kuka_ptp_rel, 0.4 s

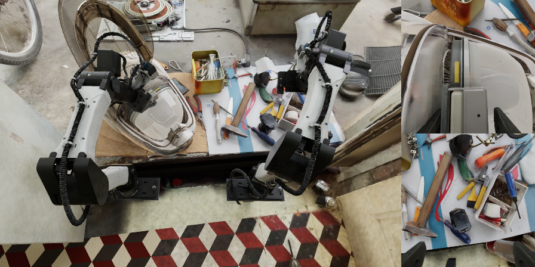R joints -24 78 85 -73 -9 -19, 280 -328 249, 42 -3 -91, -5 -100 1, 93. L joints 1 66 61 -58 26 38, 264 157 202, 41 -44 -80, -70 -72 3, 53. Camera -196 -11 842, 46 -2 -89, 1 -100 2

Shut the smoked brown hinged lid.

R: GRIP(93.9)
L: PTP_REL {A1 4.04, A2 -1.92, A3 7.44, A4 -7.90, A5 1.15, A6 -0.61}
L: GRIP(52.1)
